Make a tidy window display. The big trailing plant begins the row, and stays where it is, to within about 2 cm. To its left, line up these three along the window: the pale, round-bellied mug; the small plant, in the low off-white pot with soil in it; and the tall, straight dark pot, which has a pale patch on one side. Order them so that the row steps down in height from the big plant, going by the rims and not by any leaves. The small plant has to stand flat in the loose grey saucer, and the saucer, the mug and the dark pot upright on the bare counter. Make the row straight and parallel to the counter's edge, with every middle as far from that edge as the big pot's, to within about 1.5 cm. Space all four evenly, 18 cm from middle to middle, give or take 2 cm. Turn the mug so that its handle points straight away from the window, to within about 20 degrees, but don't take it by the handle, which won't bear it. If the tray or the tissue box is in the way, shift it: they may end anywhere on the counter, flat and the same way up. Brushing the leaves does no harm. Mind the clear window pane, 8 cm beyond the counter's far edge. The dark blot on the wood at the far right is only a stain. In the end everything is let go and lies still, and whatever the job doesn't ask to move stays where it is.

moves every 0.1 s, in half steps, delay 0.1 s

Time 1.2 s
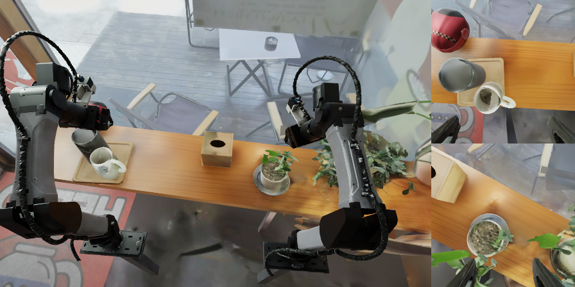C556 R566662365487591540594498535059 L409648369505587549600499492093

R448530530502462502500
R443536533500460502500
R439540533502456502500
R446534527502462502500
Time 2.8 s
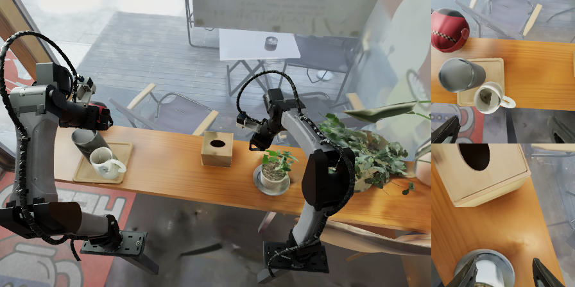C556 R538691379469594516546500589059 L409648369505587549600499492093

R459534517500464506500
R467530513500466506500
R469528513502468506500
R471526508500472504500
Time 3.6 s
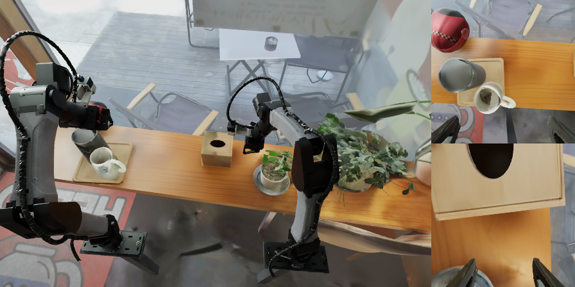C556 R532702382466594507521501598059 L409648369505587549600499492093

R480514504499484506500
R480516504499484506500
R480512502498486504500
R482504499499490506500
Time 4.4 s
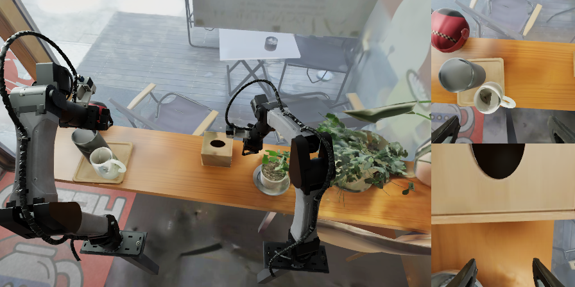C556 R531705383466594504512500599059 L409648369505587549600499492093

R488500497496496504500
R492500495
R496500496
R500500496
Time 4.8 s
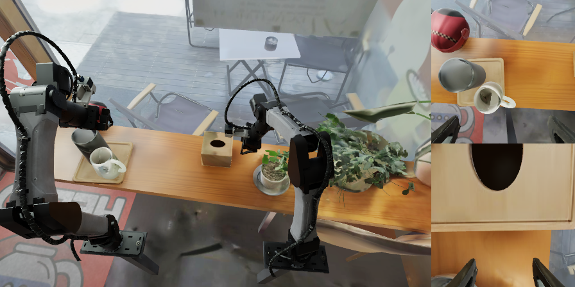C556 R529705384463593504510500599059 L409648369505587549600499492093

R502502496
R504502496
hold
hold
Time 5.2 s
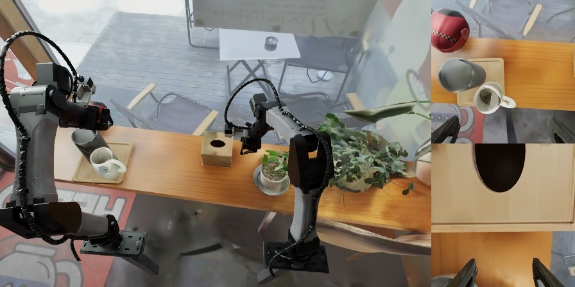C556 R529705384463593503510501600059 L409648369505587549600499492093

hold
hold
R492526501 L491512509498490498460
R482550501 L480524520494482499460
R470564500 L465540535490468495478
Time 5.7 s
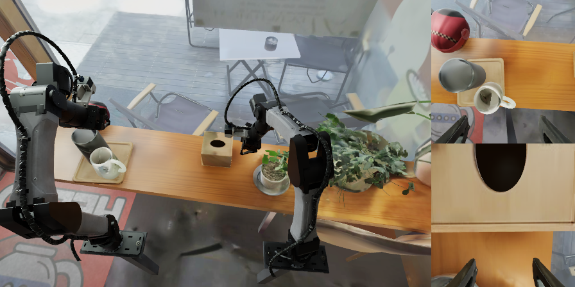C556 R529705383463593503510501600059 L409648369505587549600499492074

R462568501 L456552546486458495500
R452544508 L444556553485450493500
R447520514504504500500 L440554553488446495500
R435506517504506500500 L440552551488444495500
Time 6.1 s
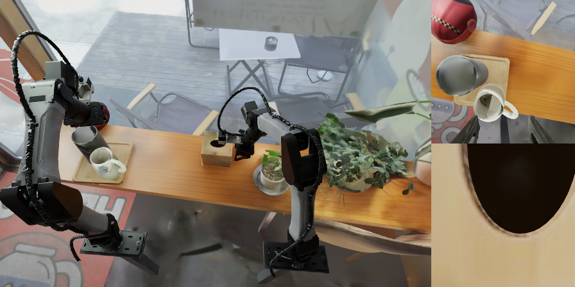C556 R523714382464593499508504600059 L405655375501590543600496507053

R428498522506506500500 L442550549490444495500
R420496523506506500500 L444550549490442495500
R419496521506506500500 L444548547492442497500
R419496521504508500500 L447546544492442497500
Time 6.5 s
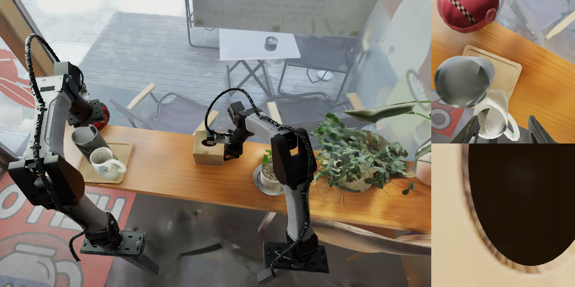C556 R511716383464593499507503600059 L397668384494595532594494535053

R423498518504508500500 L451548538492444497500
R423498516502508500500 L458540530492450499500
R423498514502508498500 L464534521494458499500
R423498514502508498500 L475516510496470500500
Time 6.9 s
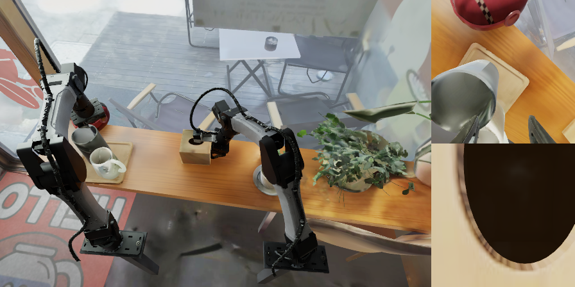C556 R498715385463593501507502600059 L391677391490597524583495556053

R423498512502506498500 L480502504500480502500
R429498512502506498500 L486494499500488504500
R433498512500506498500 L488494499500490504500
R458500507500508498500 L488494497500492504500
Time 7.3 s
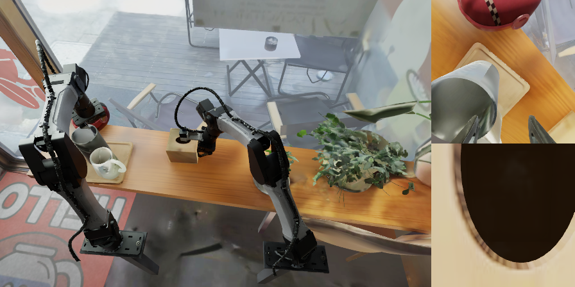C556 R485715387463593501507501600059 L390679392488597522578495562053

R480500504500508498500 L490494497498494502500
R518486499500506496468 L492494497
R540470501502506498468 L494496497
R548442502502506498483 L497504492
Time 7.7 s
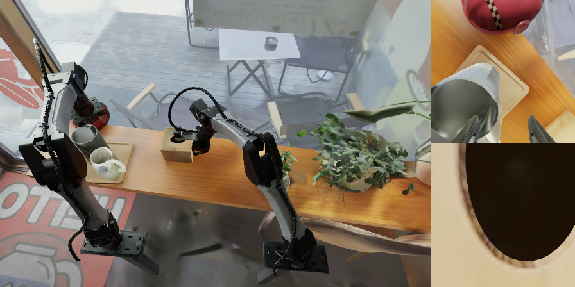C556 R481715387463593501508502600044 L389677392487596524577495564053

R552410504504504500500 L499508492
R543396514508504503500 L500506496
R554406528506508503500 L500504498
R567428535500512502500
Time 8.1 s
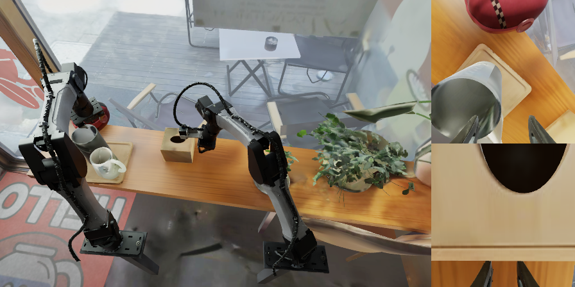C556 R488710386466594498510506599027 L388678392487597521576496565053

R577450538494516500500
R589468533488518499500
R592492518482518497500
R593512508478516496500
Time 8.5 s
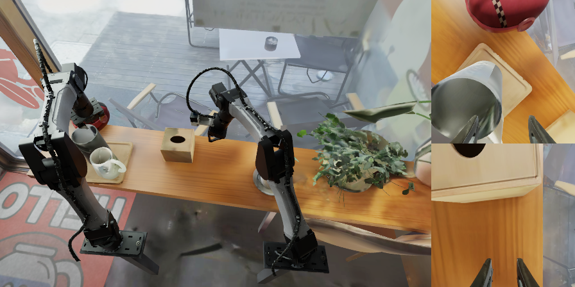C556 R497701392465594501517506598027 L388678391487597521576496565053

R594520498476516496500
R592516496478516496500
R592512492480518498500
R593514484478518496500
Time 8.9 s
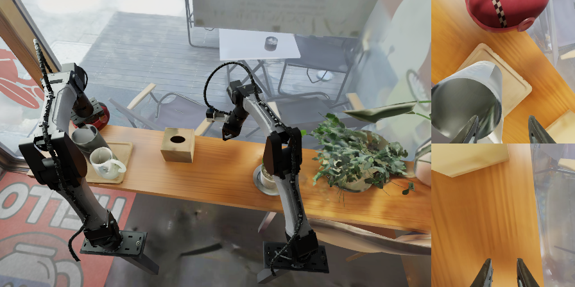C556 R514703395466594494528516595027 L388678391487597521576496565053

R595510480478518496500
R593498482482518497500
R593494478482518499500
R500500500500500500500
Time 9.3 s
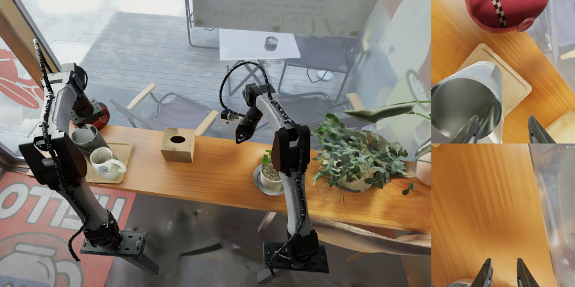C556 R526706393468594487537525590027 L388678391487597521576496565053

R500500500500500500500
R491496511506498501500
R497496512
R497498512
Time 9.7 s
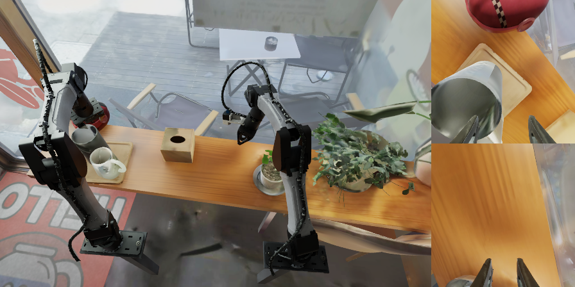C556 R528706392468593484537528589027 L388678391487597521576496565053

R497498512
R507494491
R515490469
R536476451508504501500
R550446452516508505500
R541440483521508506500
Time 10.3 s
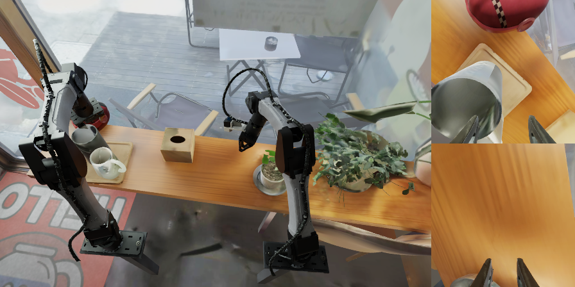C556 R530709384469593480537531587027 L388678391487597521576496565053

R555442513525516508500
R563456529523522510500
R574466522519526508500
R584466517517528509500
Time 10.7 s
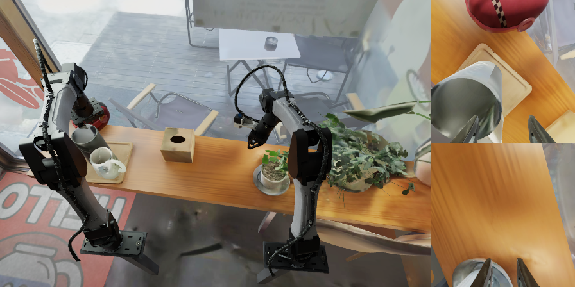C556 R539702384464593491544525586027 L388678391487597521576496565053

R585468513515530507500
R587472507513530507500
R558478503510522505500
R558488493504522504500
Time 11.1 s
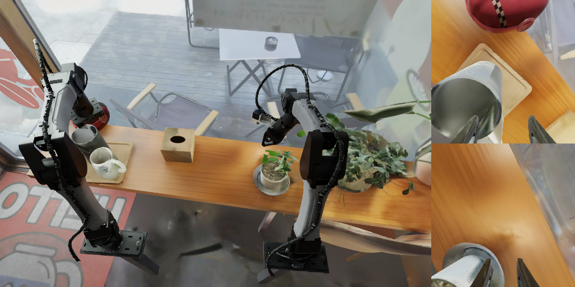C556 R551701386461592500555523581027 L388678391487597521576496565053

R561496487498524504500
R573502480492528503500
R582508471486532503500
R579516459478534502500
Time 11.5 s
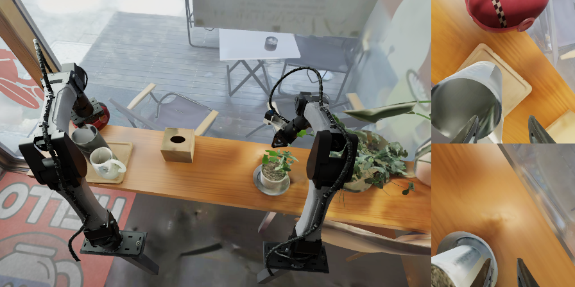C556 R561702385460592503563525574027 L388678391487597521576496565053

R555516457478526502500
R542524446470526502500
R535530441466524503500
R531534439466522503500
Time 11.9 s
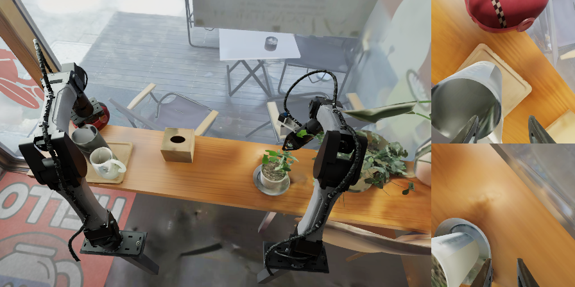C556 R573704381459591502573531561027 L388678392487597521576496565053

R525532438466522503500
R515526439468518503500
R509520443468516501500
R510518447472514500500
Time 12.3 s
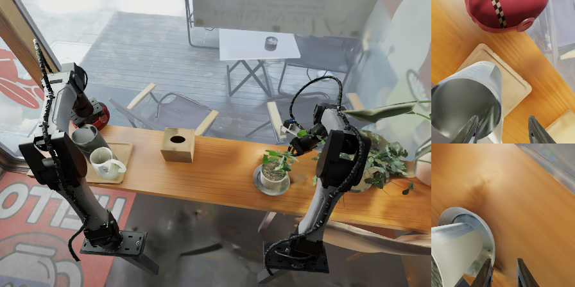C556 R576708375457590495577540550027 L388678392487597521576496565053

R510516453474514500500
R508514453476512500500
R507512457478512500500
R504512455478510500500
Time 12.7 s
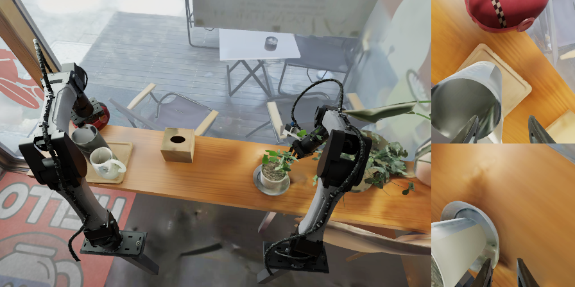C556 R576709372456589490579544543027 L388678392487597521576496565053

R506512455476510500500
R507508459480508498500
R507508465482508497500
R505508467484506497500
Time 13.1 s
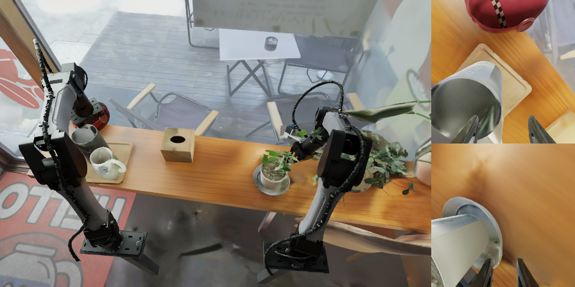C556 R576710369455588487580546538027 L388678392487597521576496565053

R506506471486504499500
R506506471488504499500
R506506473488504499500
R504504478490504499500
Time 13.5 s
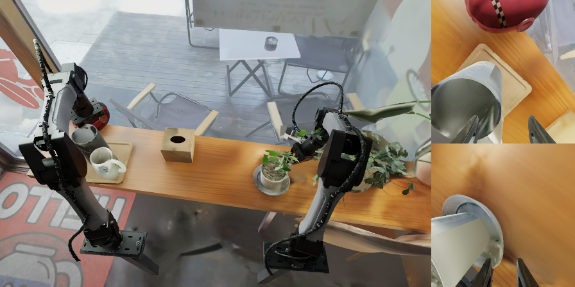C556 R576710368455588486580547537027 L388678392487597521576496565053

R503500488494502499500
R501498494
R500498496
hold
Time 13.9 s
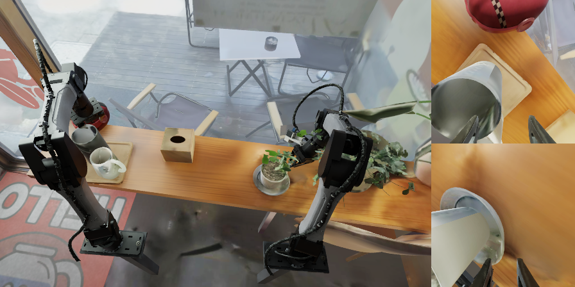C556 R577711366455588483581548533027 L388678392487597521576496565053

hold
hold
R500496502
R493510493500498500500 L496518498
R486522481496498498500 L494536497
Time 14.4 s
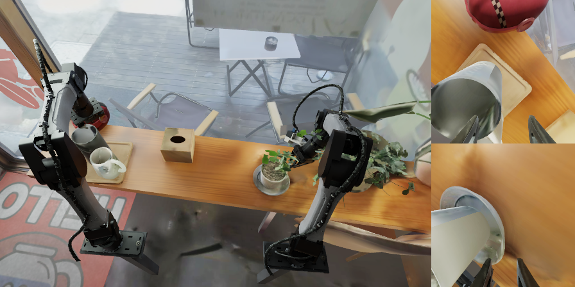C556 R577711365455588482581548533027 L388678392487597521576496565053

R484530481 L496552494
R484528495 L500556494
R487524509510500497500 L502542500
R485522515512498497500 L502532504506500501500
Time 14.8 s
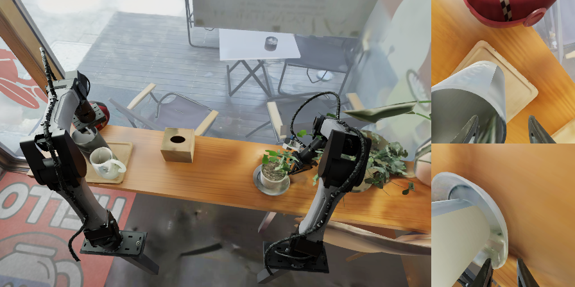C556 R575715360454586477581551529027 L387686391487597519576497565053

R483520515512498497500 L502516504506500501500
R481520516512498497500 L502506502506500501500
R485514515512498497500
R490504519512498499500 L504498496
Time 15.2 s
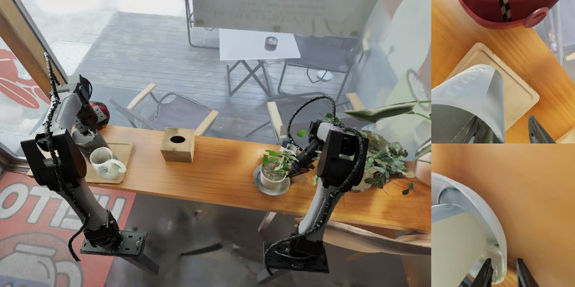C556 R573720359455586477581550529027 L387690392487597521576496565053

R494500521512498499500 L503500492500500500460
R494500521512498499500 L505500492500500500460
R494500521512498499500 L505500492500500500467
R494500521512498499500 L504500496500500500486
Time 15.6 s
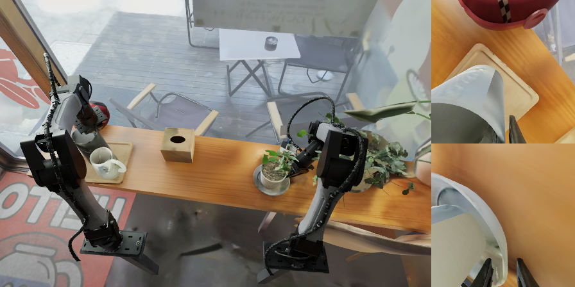C556 R573720359455586477582550529027 L387690392486597522576496565011

R494500519510498499500 L504500498500500500493
R495500514508498499500 L504500500500500500493
R497500508 L504500498500500498493
R498500504 L502500498
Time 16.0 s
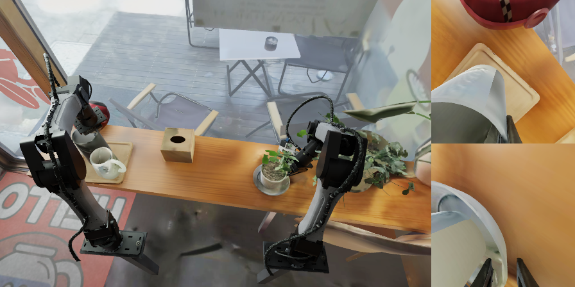C556 R572720360456588480582548531027 L387690391486597522576496565008

hold
R500500500500500500474
R500500500500500500474
R500498496498500502491
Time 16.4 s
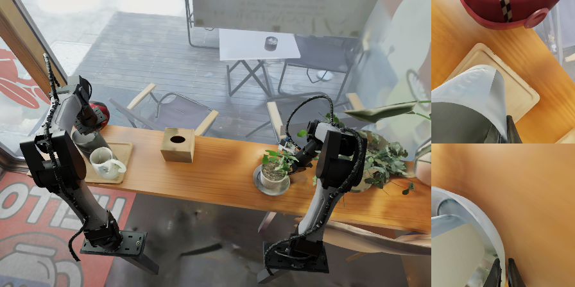C556 R572721362456588482582547533010 L387690391486597522576496565008

R504500496
R502500496
R502500496
R502500496
R502500496
R502500496
R502500496
R500500496 L498486502
R500500496 L495470506
R500500496 L493454513
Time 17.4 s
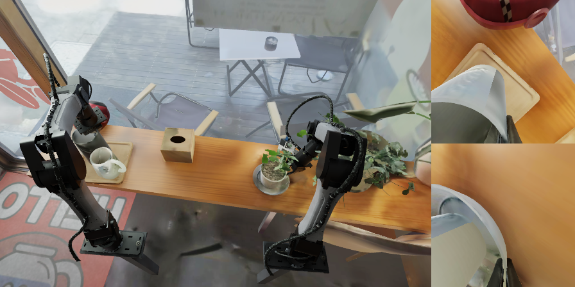C556 R572720362455588482581548533006 L387690391486597522576496565008

R502500496 L486440521
R502478496 L480440524502500506493
R502456498 L476444524503500508493
R502450498 L475462518503500508493
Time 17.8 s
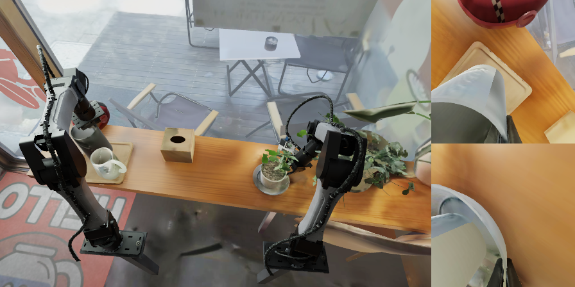C556 R572720362455588482581548533006 L389683392490597521576494564008

R500446498 L477478514501498508493
R492446495 L477488512501500508493
R487444493497502508496 L477488514503500508493
R485440493499502508496 L477486518505500510493
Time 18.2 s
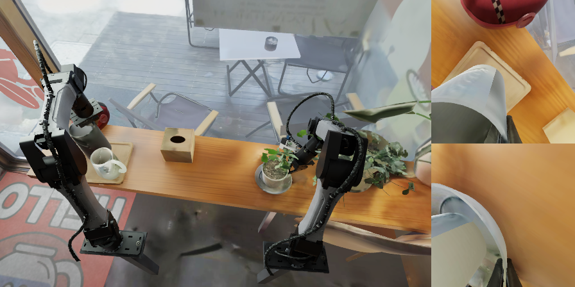C556 R574718362460589480583545534005 L388680392491598519576495565008

R486438495501502510496 L477484518507500509493
R486442495501502510496 L479486518507500509493
R483448493501502510496 L481490514505500510493
R484452495501502510496 L485496511503500508493
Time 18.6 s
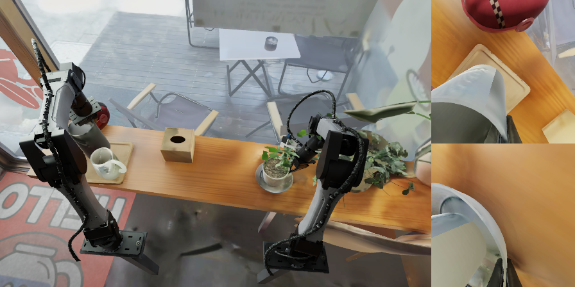C556 R574716362460589480583545534005 L387679393490597520576494565008

R483456493501502510496 L489498509502500506493
R484456495501502510496 L495498506
R484456495501502510496 L496498504
R484460497501502510496
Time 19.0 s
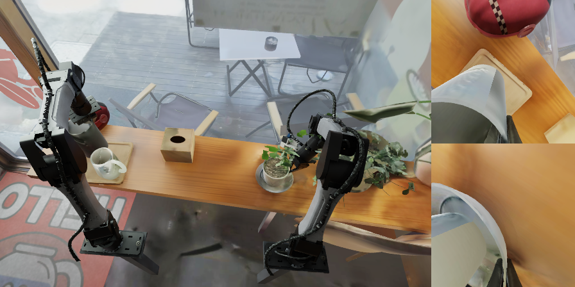C556 R574715362460589479583545533005 L386679394487597521576496565008

R484472495501502510496
R486486495499502510496
R490498497499502506496
R496502498
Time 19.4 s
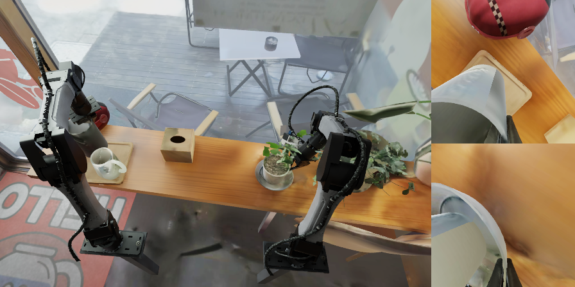C556 R573710361457588480582547533005 L386679394487597521576496565008

R498504500
R500504500
R500506500
R502506500
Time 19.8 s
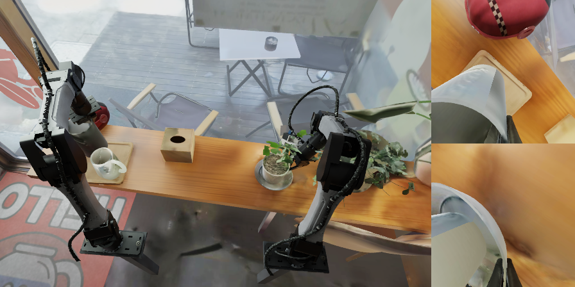C556 R572710361456588481581548533005 L386679394487597521576496565008

R500506500
R500506500
R502506500
R502504502
R502504502
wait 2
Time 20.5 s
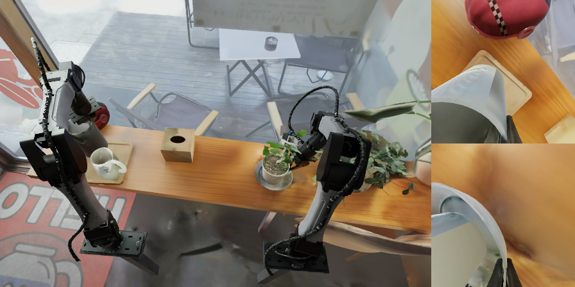C556 R572710361456588481581548533005 L386679394487597521576496565008

hold
hold
R473500510500506500496 L523504516500506500493
R444500521498514500496 L545508534500514500493
R446498521500514500496 L543510535500512500493
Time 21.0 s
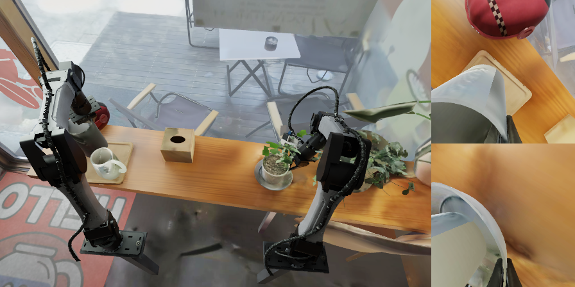C556 R572711362456588481582548531005 L386678395486597522576496564008

R434494528502516502496 L563512537500518498493
R432490532502522502496 L573514536498520498493
R427490538504526502496 L584510539498522498493
R443490533506520501496 L567508531498516498493
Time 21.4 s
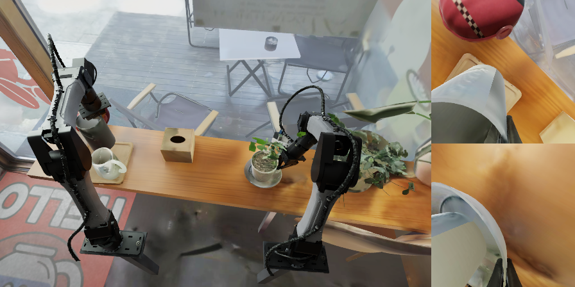C556 R563711364456588481584548527005 L393679400487596524581496558008

R439488535506520503496 L569502512496516498493
R435488539506524501496 L574496498496516498493
R424488546508526501496 L584488493494518499493
R437486541508520503496 L568492494494514499493
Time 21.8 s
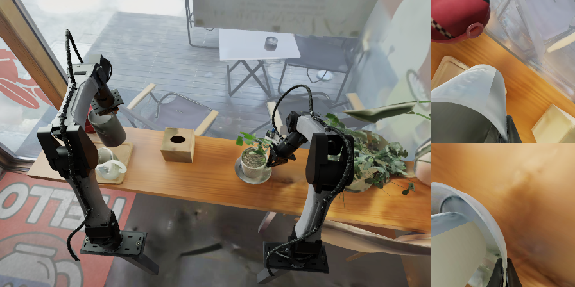C556 R553712367456588484587547518005 L405678404490596526588496548008

R435484543510520505496 L571484482496516496493
R434484548510524505496 L568484470494516499493
R424484556512526505496 L575480456492518499493
R436484551514520505496 L559478459494514499493
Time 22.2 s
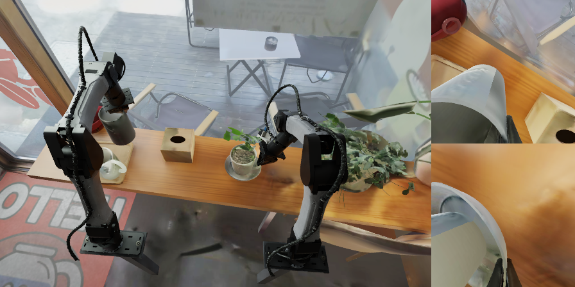C556 R544712369456589486588546510005 L416676404493596526592497539008

R430482556514520505496 L562466449498516498493
R427480562517522507496 L557452439502516498493
R418480571519524506496 L564444428502518496493
R432480570521520506496 L549456434500514498493
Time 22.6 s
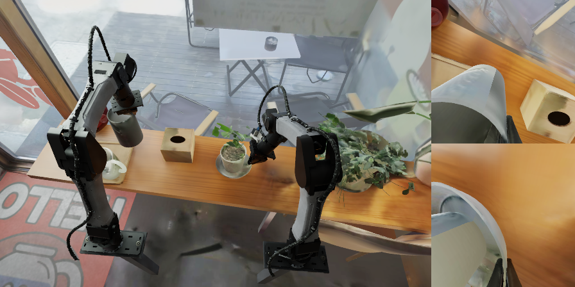C556 R535712370456589488589545502005 L425673400495596526595497530008

R430484574521520506496 L550470430496516498493
R430490576519520506496 L550482426492516499493
R422496581519522506496 L557482417492520499493
R436496578521518506496 L544484430494516499493
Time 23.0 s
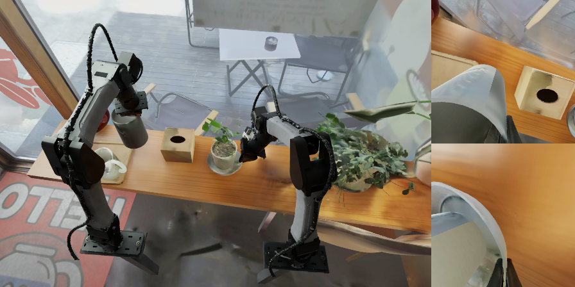C556 R526712372456589490590544494005 L433667392498596527598496521008

R455508568523512506496 L546480426496516498493
R475516562522510504496 L546484424496516498493
R481528562522506504496 L553486413494518499493
R485528555520504504496 L542492428494514499493
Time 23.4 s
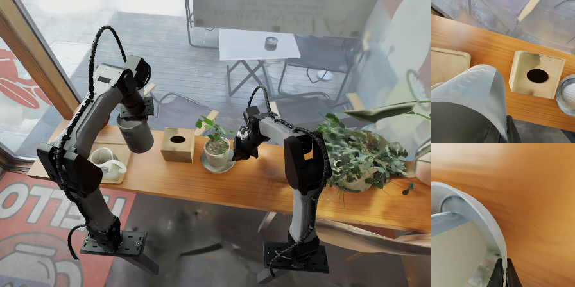C556 R520713374455589493589545491005 L441663383501596528599496511008

R486528551520504502496 L542498428494514500493
R486524549520502502496 L544506426494514500493
R486524551522502504496 L551510417494516500493
R486520553522502504496 L541506432496514500493
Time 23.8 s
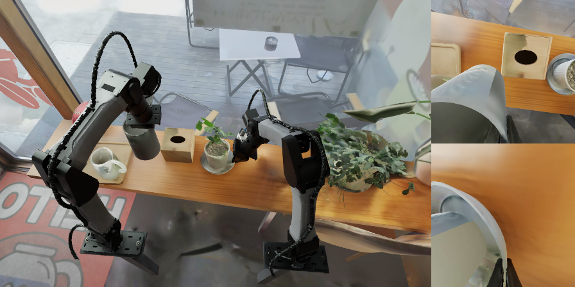C556 R520717374455589493589545489005 L449662374503596527600496501008

R488516549522502502496 L541512438496512498493
R490514545518502503496 L543524440496514500493
R490512543518502501496 L551536436496516500493
R490512543518502501496 L544530448496512500493
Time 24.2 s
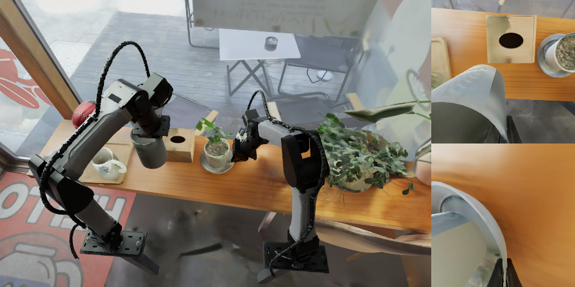C556 R520718375454588494588546490005 L456663366505596526600496493008

R490512543516502501496 L545536460500512498493
R493510541516502501496 L545544466502512498493
R495508535514502501496 L551558464500516498493
R498506528512502499496 L542544468500514498493
